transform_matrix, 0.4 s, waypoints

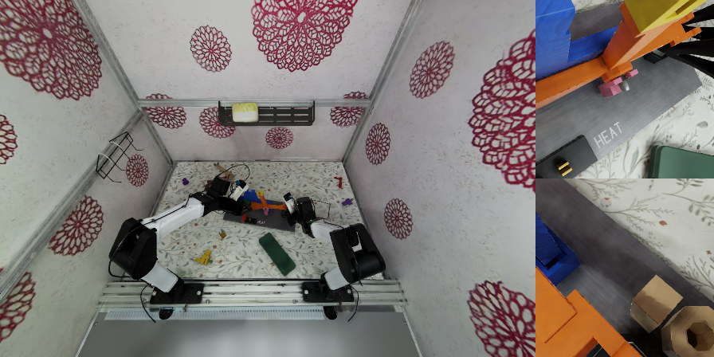R 347 -161 58, 62 42 -67, 55 -83 -1, 30. L 317 29 144, 22 -68 -70, -60 -65 45, 27. Camera -118 -61 887, 64 -1 -77, -1 -100 0
right matrix: 0.560 0.554 0.616 0.347 0.363 -0.832 0.419 -0.161 0.745 -0.011 -0.667 0.058; gripper: 0.030
left matrix: 0.766 -0.605 0.217 0.317 -0.323 -0.655 -0.684 0.029 0.555 0.454 -0.697 0.144; gripper: 0.027

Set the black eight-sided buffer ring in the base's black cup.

right matrix: 0.566 0.558 0.607 0.348 0.374 -0.830 0.414 -0.161 0.735 -0.007 -0.678 0.056; gripper: 0.000
left matrix: 0.767 -0.605 0.215 0.317 -0.322 -0.653 -0.686 0.029 0.555 0.456 -0.695 0.144
